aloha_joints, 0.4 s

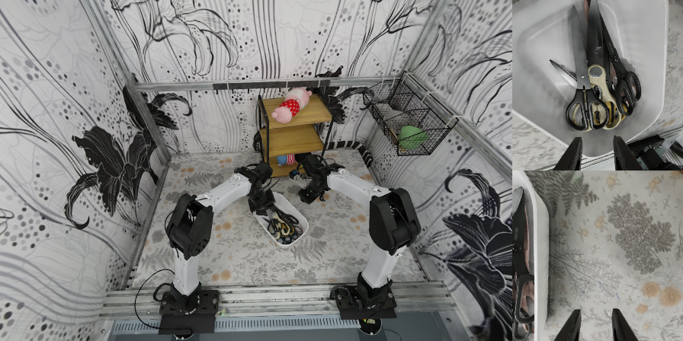R joints 22 105 78 -48 -2 -19, 366 -153 98, 24 12 -96, 65 -76 6, 30. L joints -37 112 90 -57 22 -51, 292 10 117, -6 -40 -92, 22 -90 37, 27. Camera -128 55 874, 65 0 -76, -2 -100 -3
[-0.643, 1.949, 1.568, -0.992, 0.389, -0.899, 0.30, 0.379, 1.827, 1.361, -0.841, -0.032, -0.325, 0.34]

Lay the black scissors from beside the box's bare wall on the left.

[-0.653, 1.962, 1.537, -0.973, 0.442, -0.942, 0.30, 0.355, 1.796, 1.383, -0.937, -0.122, -0.271, 0.33]
